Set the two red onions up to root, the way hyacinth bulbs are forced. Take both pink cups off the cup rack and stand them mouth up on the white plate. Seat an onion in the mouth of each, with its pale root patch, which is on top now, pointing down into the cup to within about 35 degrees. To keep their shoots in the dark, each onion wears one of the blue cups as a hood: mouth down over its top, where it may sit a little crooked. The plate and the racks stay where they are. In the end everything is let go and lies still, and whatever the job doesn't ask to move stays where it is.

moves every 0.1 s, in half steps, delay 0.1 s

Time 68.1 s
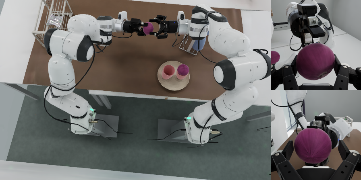C572 R517727422400500499499500600087e605662324 L522727419587465464464407504068e426676358

R498498506 L506490528503488492490
R500496502 L506488524503488492490
R500496500 L506488522503488492490
L506490522503488492490
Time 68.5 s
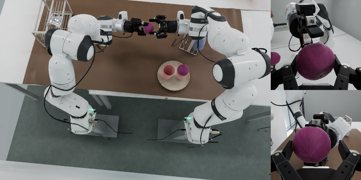C572 R517728424400500500500500600087e605662325 L523727420587464465463407504068e426677359

L505492518504490494490
R500498494 L501496514502494496490
R500498494 L497498510
R502498494 L495500508
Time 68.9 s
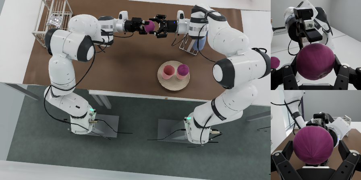C572 R517727424400500500500500600087e605662325 L524726421587463468461408501068e426677359

R502498494 L494500506
R504498496
R504498496
R504498496
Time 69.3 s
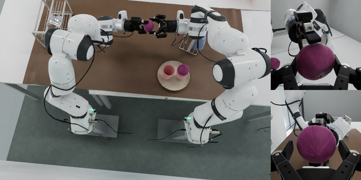C572 R517727424400500500500500600087e605662325 L523726422587462469460408501068e426677359

R504498496
R504498496
R504498496
R502498496
R502498494
R502498494
R502500494
R502500496
hold
R500500498500500500460
